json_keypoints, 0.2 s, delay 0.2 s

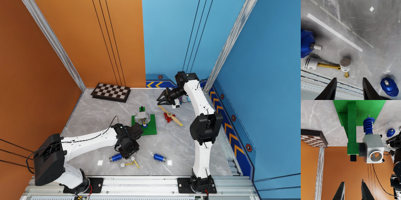R 397 -110 241, -6 80 -59, -100 -6 2, 27. L 145 48 59, -15 -14 -98, 60 -80 3, 43. Camera -54 -64 796, 64 1 -77, 0 -100 -1
{"right": {"points": [404.2, -205.9, 311.7, 420.2, -108.0, 240.2, 373.4, -111.0, 241.0]}, "left": {"points": [162.4, 64.9, 176.7, 163.8, 22.9, 60.0, 126.1, 73.0, 58.4]}}

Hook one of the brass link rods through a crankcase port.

{"right": {"points": [404.2, -205.8, 311.8, 419.8, -108.0, 240.2, 373.7, -110.9, 241.1]}, "left": {"points": [160.4, 64.1, 148.8, 160.8, 23.0, 31.7, 122.6, 73.7, 30.9]}}
